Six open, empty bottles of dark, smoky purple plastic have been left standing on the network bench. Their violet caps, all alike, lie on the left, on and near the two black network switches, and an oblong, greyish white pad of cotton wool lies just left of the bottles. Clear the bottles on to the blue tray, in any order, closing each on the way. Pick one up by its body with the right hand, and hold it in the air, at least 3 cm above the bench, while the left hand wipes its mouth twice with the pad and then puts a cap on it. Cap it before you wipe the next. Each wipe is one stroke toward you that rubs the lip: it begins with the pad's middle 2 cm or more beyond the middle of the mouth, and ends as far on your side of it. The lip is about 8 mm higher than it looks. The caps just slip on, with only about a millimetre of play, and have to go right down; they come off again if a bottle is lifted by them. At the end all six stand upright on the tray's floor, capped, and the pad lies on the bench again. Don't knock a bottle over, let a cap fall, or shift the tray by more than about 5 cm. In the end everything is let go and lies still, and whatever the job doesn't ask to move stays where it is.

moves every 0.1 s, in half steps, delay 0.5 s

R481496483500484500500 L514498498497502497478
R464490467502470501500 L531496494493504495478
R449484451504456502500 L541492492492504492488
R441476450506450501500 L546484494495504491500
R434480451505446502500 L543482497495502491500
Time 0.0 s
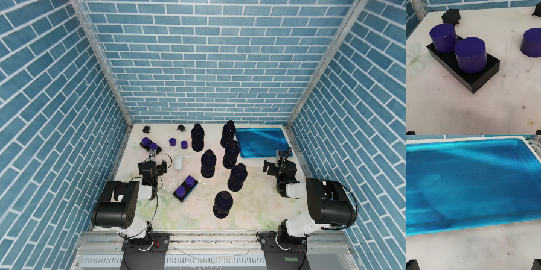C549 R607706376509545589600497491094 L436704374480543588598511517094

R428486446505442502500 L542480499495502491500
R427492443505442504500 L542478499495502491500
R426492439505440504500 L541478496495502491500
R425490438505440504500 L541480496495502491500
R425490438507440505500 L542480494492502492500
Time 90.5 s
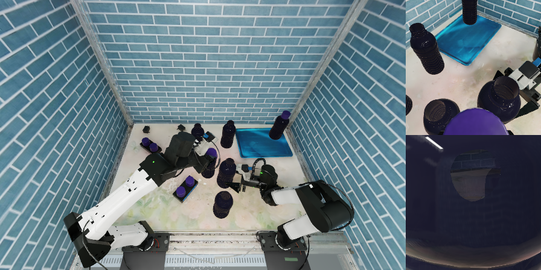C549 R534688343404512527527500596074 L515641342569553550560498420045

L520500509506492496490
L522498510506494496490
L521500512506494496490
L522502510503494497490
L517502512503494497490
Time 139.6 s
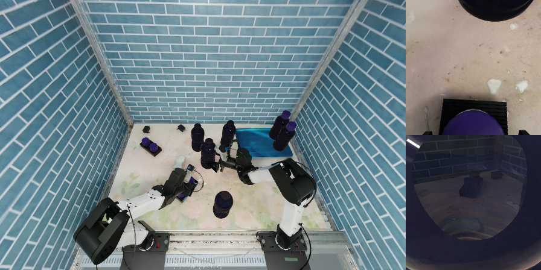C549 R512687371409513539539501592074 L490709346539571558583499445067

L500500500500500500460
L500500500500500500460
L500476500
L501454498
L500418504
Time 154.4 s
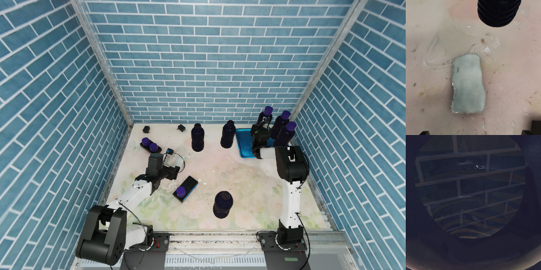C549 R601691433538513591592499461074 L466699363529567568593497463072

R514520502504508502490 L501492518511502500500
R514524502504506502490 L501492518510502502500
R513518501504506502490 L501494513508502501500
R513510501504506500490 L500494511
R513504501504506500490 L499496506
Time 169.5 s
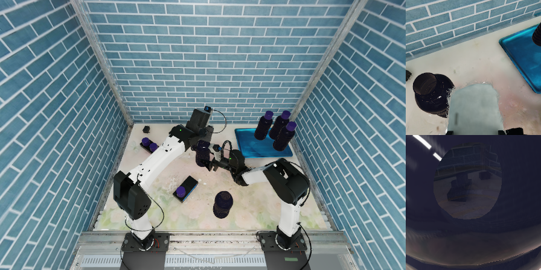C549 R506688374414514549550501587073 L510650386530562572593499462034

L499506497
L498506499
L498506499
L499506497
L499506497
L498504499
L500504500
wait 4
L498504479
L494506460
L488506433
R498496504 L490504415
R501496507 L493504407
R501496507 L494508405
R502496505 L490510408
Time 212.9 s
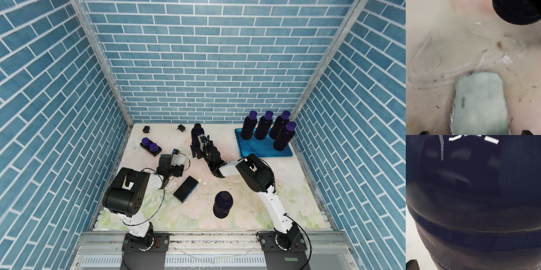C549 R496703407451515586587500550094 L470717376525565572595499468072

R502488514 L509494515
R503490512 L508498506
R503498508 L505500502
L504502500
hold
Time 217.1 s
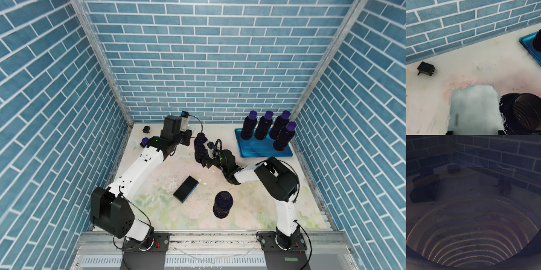C549 R503694384429519567569501573073 L487654386531557576593498463034

R512452473509492509490 L542474488490496509490
R510454472509492509490 L546488485487496510490
R510456472510492507490 L544520489487494510490
R511456474510494507490 L535544491487492510490
R510456478510494507490 L518554493487492510490
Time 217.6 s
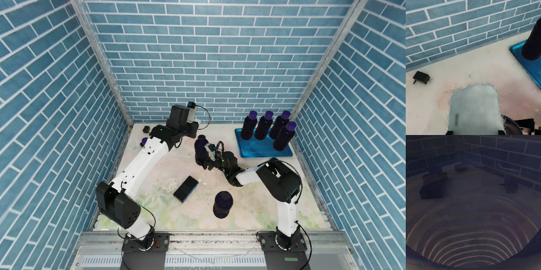C549 R504693380426519564565501576073 L496642387533557575592498461034

R507456484509496509490 L502552496491490509490
R507456490509496509490 L492548499494492508490
R507458490509498509490 L487546499495492507490
R508458492509498509490 L489534500498494505490
R508460492508500508490 L489518500501494503490
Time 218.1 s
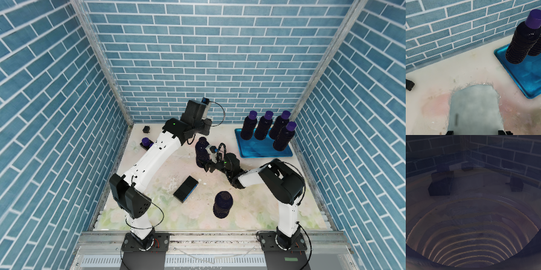C549 R505693376423519561562501578073 L509639386534559573591497459034

R505464493508500506490 L489514500504494502490
R503474497505500504490 L488516497503496503490
R503492499 L486516496
L485512495
L484508493
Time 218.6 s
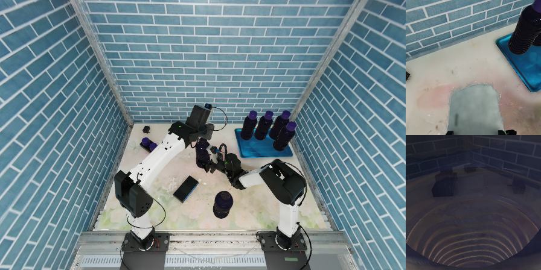C549 R505691375422517560561501579073 L511647386531564570592498461034

R496496498 L482504492
R496494498 L481502489
R496494498 L481504489
R497494501 L481504489
R497494501 L481504489498496504490
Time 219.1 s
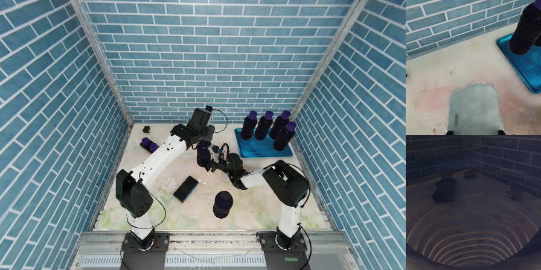C549 R506688375422514561561500579073 L512650387532563571592498461034

R499494502 L481504489498496504490
R500494504 L484504491
R500494504 L489504495
R500494504 L493504497
R501494503 L496504498
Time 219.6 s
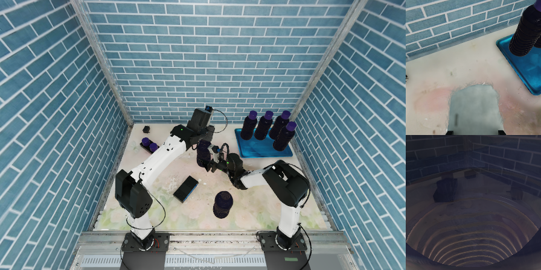C549 R506688374422515560561500579073 L511650387532562572592498461034

R501494503 L497504497
R501494503 L499504497
R499494502
R499496502
R499496502
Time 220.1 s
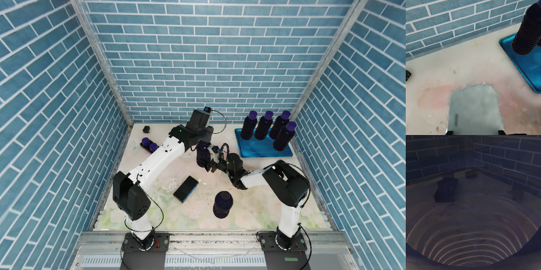C549 R506688374421515560561500579073 L510650386530562572593499462034

R501496503
R501496503
R499496502
R499496502
R499496502
R499496502
R499496502
R499496502
R499496502
R499496502
R499496502 L496504481
R499496502 L494506460
R500496500 L489506436
R501494503 L491502422
R503494503 L494504414
R503494503 L494508414
R503498503 L492510415
L487514416
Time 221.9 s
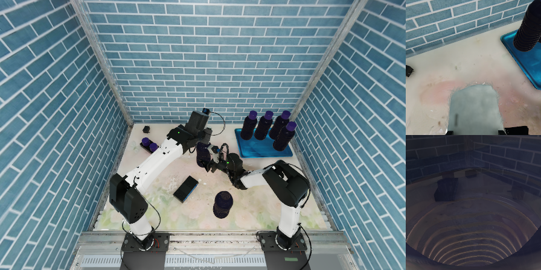C549 R505689374421515560561500580073 L507651382529563572593500463034

L490494439
R503504499 L493474462
R501508498 L500448500
R499524493495498496490 L508412527503496497490
R498534490492498492490 L518416563509496495490
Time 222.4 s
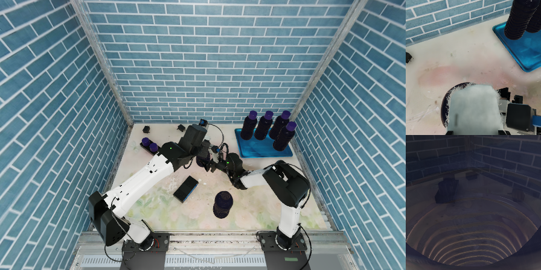C549 R505687374421514560561500580073 L506649364531561573592499461034

R498534490492498492490 L521448581506498496490
R498534490492498492490 L520484592
R501534494492498492490 L528496595
R502532495494498493490 L533492598505506498490
R502530495494498493490 L535486599509506495490
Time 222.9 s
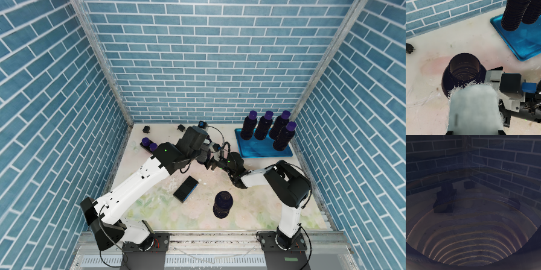C549 R506683376422509561562500579073 L504642358530564571592500462034

R501528494496500494490 L534490596510506493490
R500524496495500496490 L533496589510506493490
R501514498 L530492570511506494490
R500504500 L528492554514506493490
L527494543515506491490
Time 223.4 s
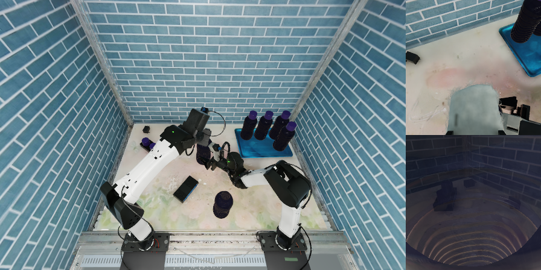C549 R506684375422510561562500579073 L506642374526567570594500465034

L523498532517504490490
L518508523515504491490
L515504515514502493490
R499490502 L513478510517502490490
R497480503507500505490 L510472507517502490490
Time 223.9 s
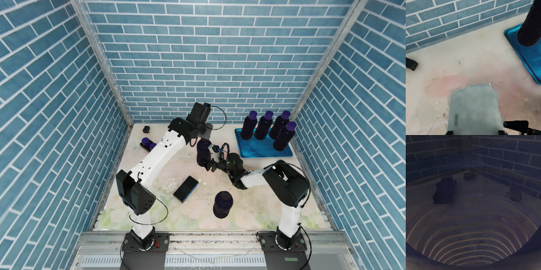C549 R506688375422514561562501579073 L508646385526569568593501464034

R497480503507500505490 L508478506515502491490
R497480503507500505490 L510480507514502493490
R497480503505500504490 L510484507512502492490
R497480503505500504490 L511490505511502494490
R497482503505500504490 L511490505509502495490
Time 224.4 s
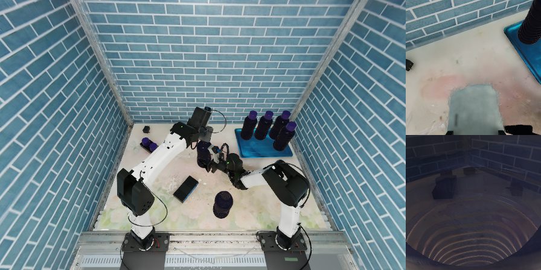C549 R507690375422517561562501579073 L508653385526568568593501464034

R497482503505500504490 L513490506509502495490
R497482503505500504490 L513492506506502496490
R498484504 L513492506506502496490
R497484503 L513492506506502496490
R497486501 L513494506505502498490
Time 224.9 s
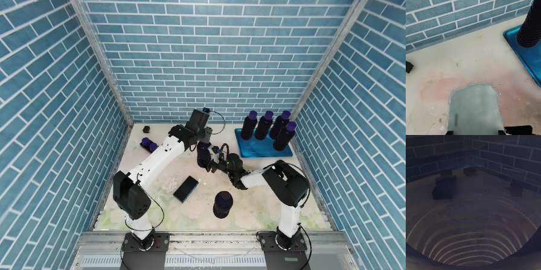C549 R506690375422516561562501579073 L508652385527566570593500464034

R497488501 L511496505
R497488501 L509498504
R497490501 L507500505
R498492499 L505502504
R498494499 L503502503
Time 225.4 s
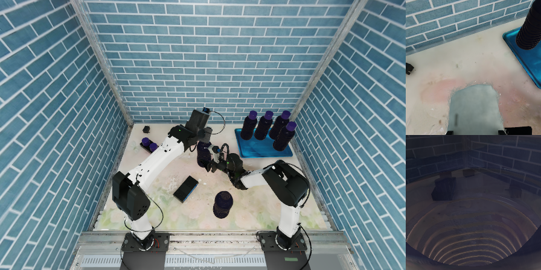C549 R507689375423515561562500578073 L508652385528565571593500464034

R498494499 L503504503
R498494499 L503504503
R498496499 L502504501
R498496499 L501504503
R498496499 L501504503
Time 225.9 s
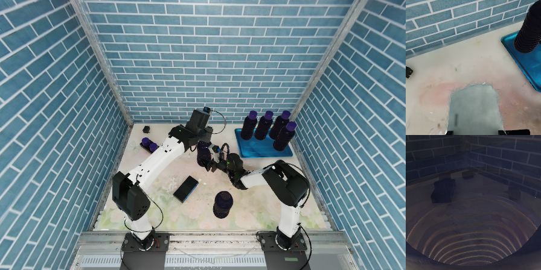C549 R507688375423514562562501578073 L509650385529563572593500463034

R498496499 L499504502
L499506502
L500506500
L500506500
L500506500
L500506500
L500506500
L500506500
L500506500
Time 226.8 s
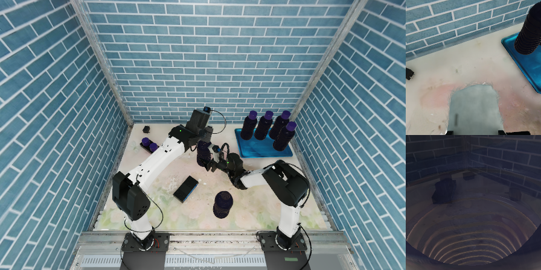C549 R506688375422514561562501578073 L509650386529562573593500463034

L500504500
L499504497
hold
R500496500
R500496500
R500496500 L496502479
R502496501 L492502459
R502496501 L487502431
R502496501 L484502403
R504496506 L485502391
R508496508498506504490 L482504387
R509498509497506503490 L475506393
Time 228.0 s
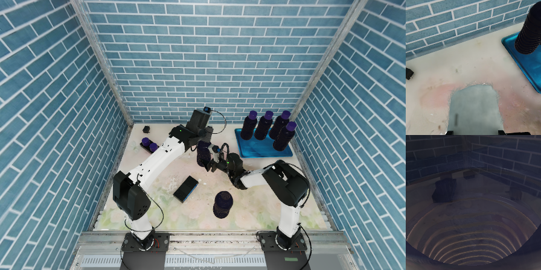C549 R506688375422515561562500579073 L509651386528562573593500464034

R508502508 L467508396496496505490
R508504506 L467484422496496505490
R507504505 L470458449496494505490
R505508502 L450452474497494503490
R504512502 L434450482499494502490
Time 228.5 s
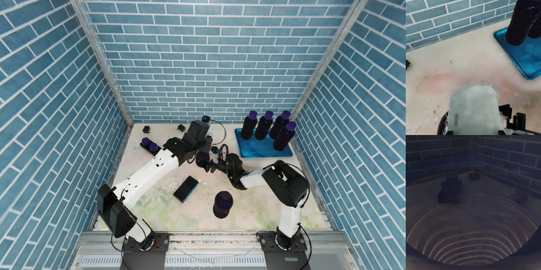C549 R505688373420513559559498581073 L508650370531560573592499461034

R500526496494498493490 L418470492504494500490
R496542489491496490490 L408468501511496496490
R496546489490496489490 L415484508516498494490
R496544489490496489490 L429502517516500494490
R498542490491496490490 L450516528517504492490
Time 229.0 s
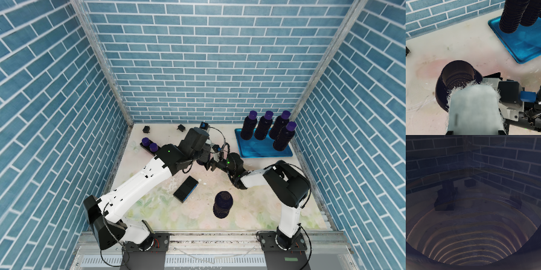C549 R506683375422509562562500579073 L505648358530565570592499461034

R499538493493498490490 L462516540519504491490
R501530494495498491490 L475512546525506489490
R500526496496498494490 L482508551529506489490
R502520496 L484504552529506489490
R500512496 L485504554531504490490
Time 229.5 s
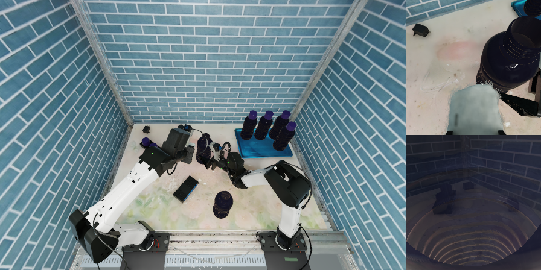C549 R506683376422509562562500578073 L487655359524570567594500466034

R502506496 L487506558531504490490
L489516559527504492490
R500496500 L488522561527504492490
R500494500 L488522561527504492490
R500494500 L488520561529504493490
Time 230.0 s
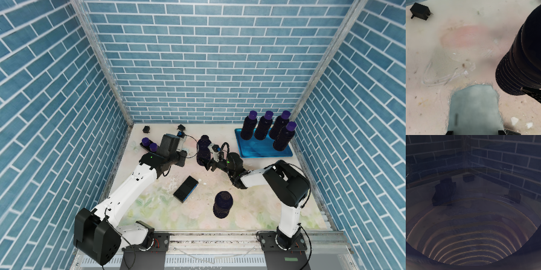C549 R506687375422513561562500578074 L480671364525572565594499466034

R500494500 L491518560529504493490
R500494500 L491520560530504496490
R500494500 L489518559530504496490
R500494500 L490522557530504496490
R500494500 L491522555530504496490
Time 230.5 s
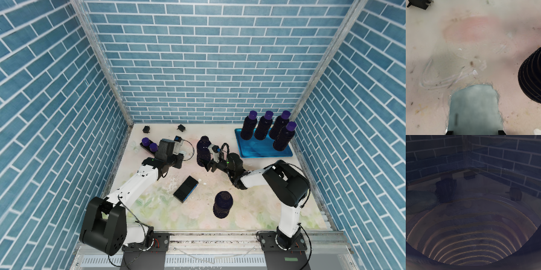C549 R506688375422514561562500579074 L475687370526572564594497466034

R500494500 L494522552530504496490
R499494502 L498524549530504496490
R499494502 L499524546530504496490
R499494502 L501510542530502496490
R499496502 L502490540530502496490
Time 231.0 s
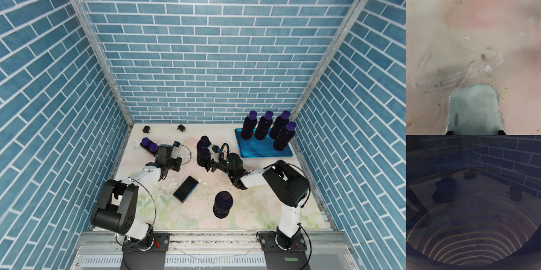C549 R506688375422514561562500579074 L471704374527572564594496465034

R499496502 L499494528522500499490
L496492518517500501535
L494492513513500501535
L492490508510500502529
L494478513513498501500
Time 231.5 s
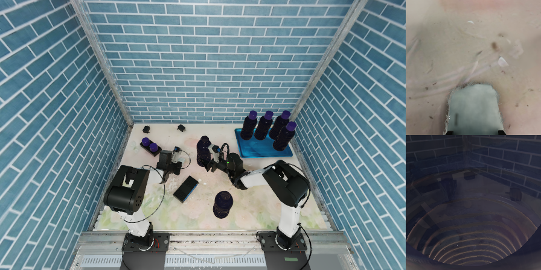C549 R506688375422514561562500579074 L471717378529569566593496463034

L494480513511498500500
L494478513511498500500
L494480513511498500500
L494458508511498500500
L495436502511498500500
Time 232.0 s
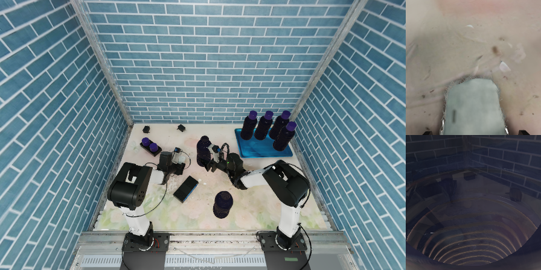C549 R506688375422514561562500579074 L471719379530566569592497462067

L489410500509498500500
L482400496506496501500
L457418503499492502500
L441436515494488504500
L434450521492486503500
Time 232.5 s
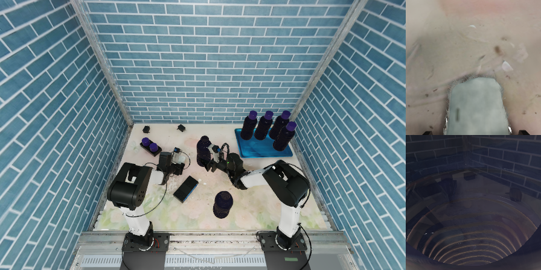C549 R506688375422514561562500579074 L471718379530565570593498462067

L432460520490486502500
L431464522491486500500
L432462525493486501500
L431464528494486499500
L433474527491486500500
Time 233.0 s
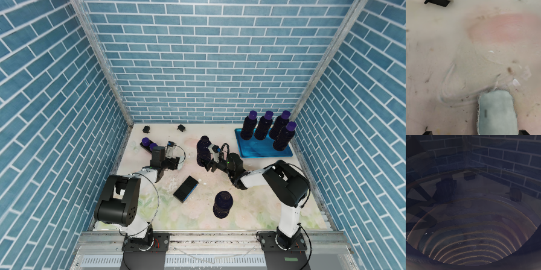C549 R506688375422514561562500579074 L463703381524563574595500469067

L437484524489488500500
L459492514489492500500
L468490512492494499500
L473488512494496499500
L469486515496496498500
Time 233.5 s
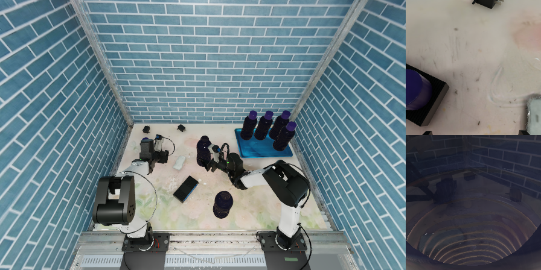C549 R506688375422514561562500579074 L446698386514566573598500482067

L471484516496496498500
L478484514496496498500
L487484514
L488484512
L486486511498498499500
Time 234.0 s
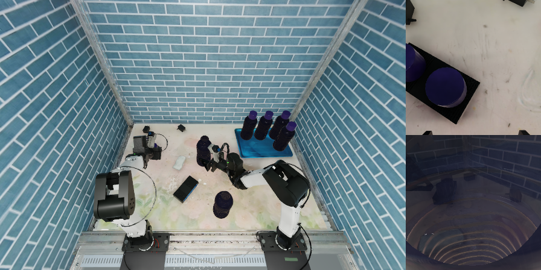C549 R506687375422513561562500579074 L436698389507570571599500490067

L486486511
L490484513499498497500
L493484510
L498484510
L503484508
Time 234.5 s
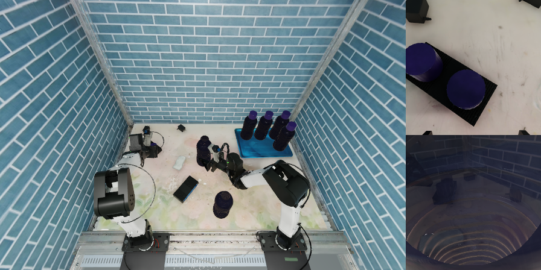C549 R506687375422513561562500579074 L431698390505572570600500493067

L503484508
L503484508
L503484508
L503486508
L503494503
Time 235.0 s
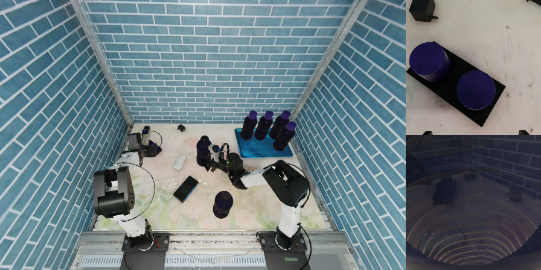C549 R506687375422513561562500579074 L429698391504572569600500495067

hold
hold
hold
hold
hold
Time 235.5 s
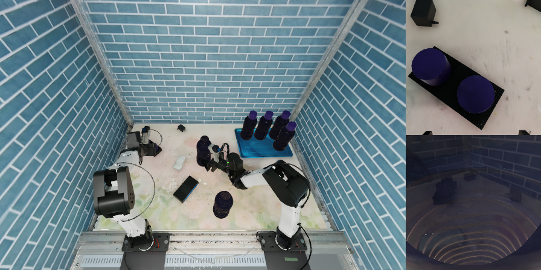C549 R506687375422513561562500579074 L429696392504572570600499494067

hold
L502514521
L503528538
L501528538
L502524536
L504514535507500503500
L502508540511500505500
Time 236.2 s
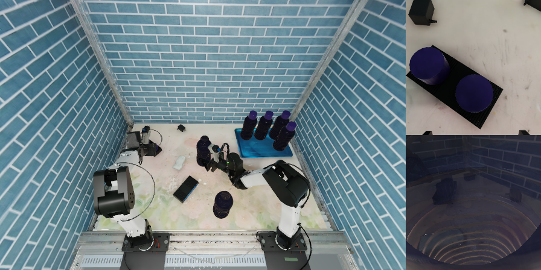C549 R506687375422513561562500579074 L429696392505572569600499494067

L500502530509500504500
L498502525509498504500
L498500523509498504500
L498504523509498504500
L499506522507498505500
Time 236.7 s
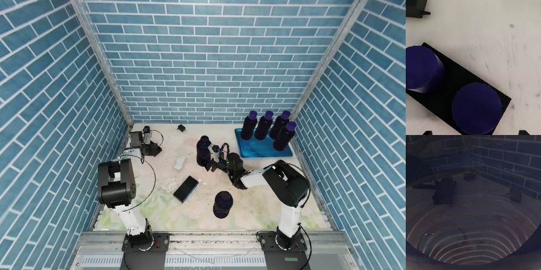C549 R506687375422513561562500579074 L429704397506575566600497494067

L500506520507498505500
L500506520507500505500
L499504517507498505500
L497500516507498505500
L498494514507498505500
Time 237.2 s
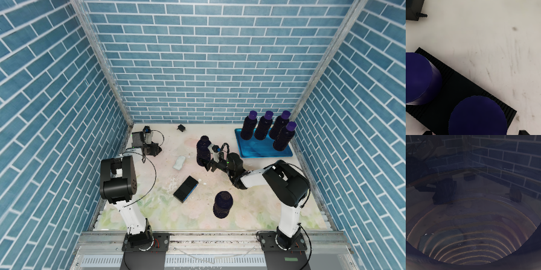C549 R506687375422513561562500579074 L429707399506574567600497494067

L499492513507500505500
L500492511507500503500
L500492511507500505500
L500494511505498504500
L499496506
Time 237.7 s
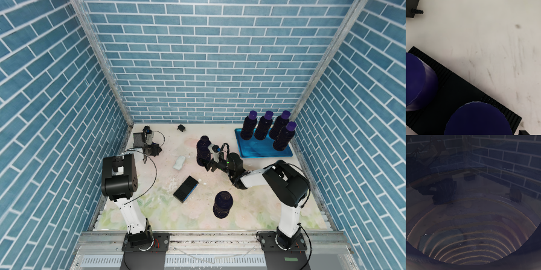C549 R506687375422513561562500579074 L429710401506574567600497494067

L498498504
L497498503
hold
hold
hold
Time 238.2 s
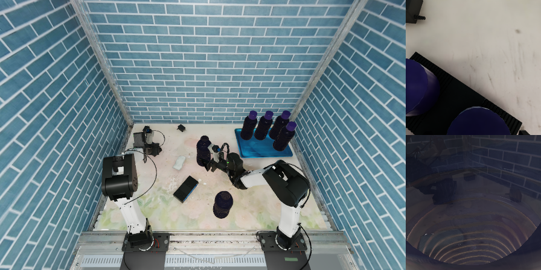C549 R506687375422513561562500579074 L429709402505573569600498494067

hold
L500500500501500498460
L500500500501500498460
L500500500501500498460
L501500498500502500460
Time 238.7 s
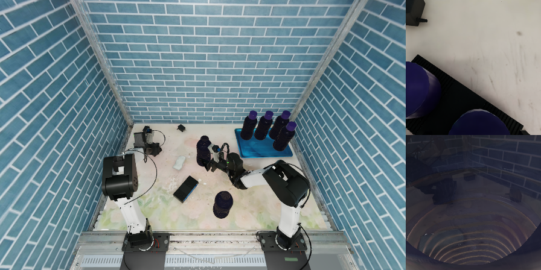C549 R506687375422513561562500579074 L429709402504572569600500495067

L501500498500502500460
L501500498500502500460
L503476499
L503454499
L510418493
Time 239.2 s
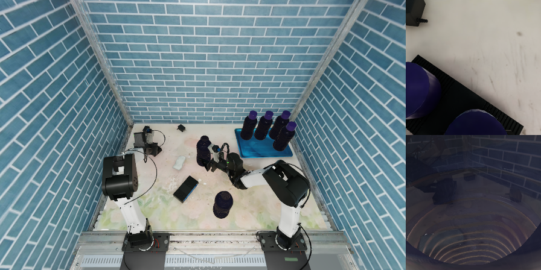C549 R506687375422513561562500579074 L429709402504572569600500495046

L517388486503504499490
L538362469507510499490
L558354458510514498490
L577364444508518497490
L584376439506520496490
L586388433506522496490
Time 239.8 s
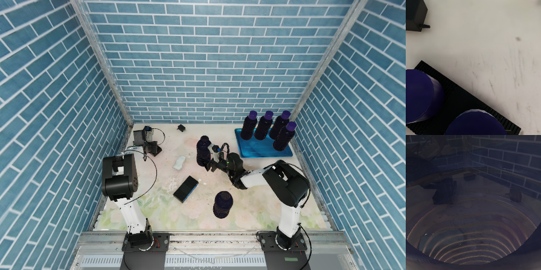C549 R506687375422513561562500579074 L429705403504572569600500495046

L586390429506522496490
L587392427509524495490
L590392426511524496490
L591394424511524494490
L591396422510524493490
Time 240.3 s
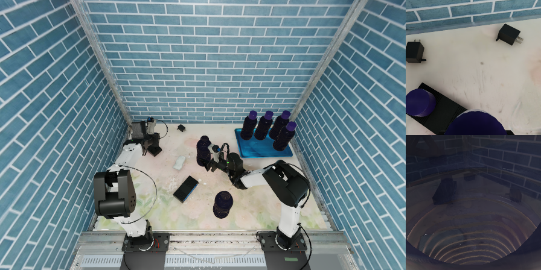C549 R506687375422513561562500579074 L440678398510566575599500486046

L589400422510524493490
L589404422510524493490
L581420426507520494490
L573432434504518495490
L565450441503512497490
